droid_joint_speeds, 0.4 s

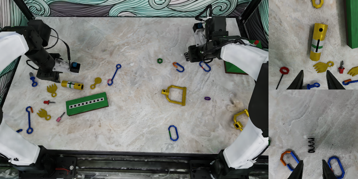R joints 5 109 74 -25 -4 -7, 464 -259 70, 49 11 -87, 22 -98 0, 33. L joints 1 104 78 -62 1 92, 340 309 85, 4 -2 -100, -100 3 -4, 41. Camera -2 -18 698, 42 3 -91, 2 -100 -2

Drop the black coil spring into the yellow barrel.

[0.00, 0.00, 0.00, 0.00, 0.00, 0.00, 0.65, 0.00, 0.10, 0.03, 0.01, 0.02, 0.25, 0.55]
